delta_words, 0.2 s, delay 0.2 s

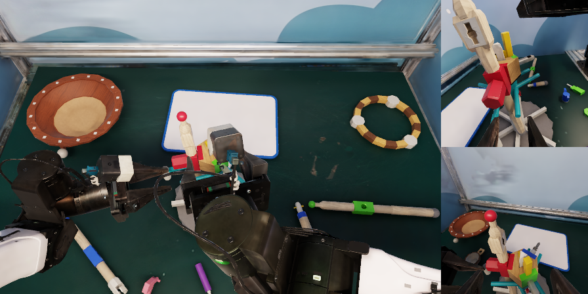R -4 416 247, -27 23 94, 96 1 27, 69. L -100 519 266, 96 6 26, 25 15 -96, 33. Camera 703, 1 84 54, 100 -1 0

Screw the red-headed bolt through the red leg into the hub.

R tipaway 0 open 1 L left 1 up 24 away 5 tipaway 8 tipright 1 close 1
